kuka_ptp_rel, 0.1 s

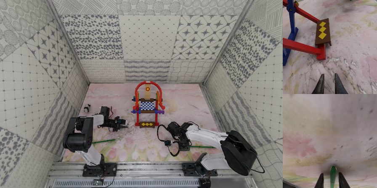R joints 41 79 37 -58 12 -45, 133 -237 18, -1 -28 -96, 100 -4 0, 25. L joints -1 96 41 -25 58 95, 265 160 55, 8 -85 -51, -97 6 -25, 18. Camera -118 57 881, 64 -1 -77, 0 -100 0

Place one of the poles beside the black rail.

R: PTP_REL {A1 0.16, A2 0.00, A3 -0.02, A4 0.02, A5 -0.03, A6 0.15}
R: GRIP(24.7)
L: GRIP(18.4)
